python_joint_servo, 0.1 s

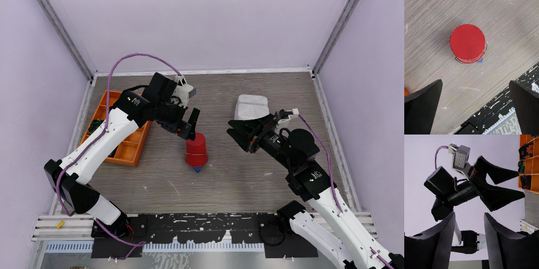R joints 29 38 42 -5 -13 92, 216 -104 354, 74 68 -2, -5 2 -100, 37. L joints -38 91 97 -61 10 -6, 279 53 241, 32 -48 -82, -61 -77 21, 90. Camera -141 -35 952, 49 3 -87, -1 -100 -4
right.servo_j([0.501, 0.661, 0.741, -0.087, -0.235, 1.605])
right.gripper.move(0.037)
left.servo_j([-0.664, 1.594, 1.684, -1.056, 0.173, -0.099])
left.gripper.move(0.090)

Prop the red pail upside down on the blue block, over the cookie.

finish()
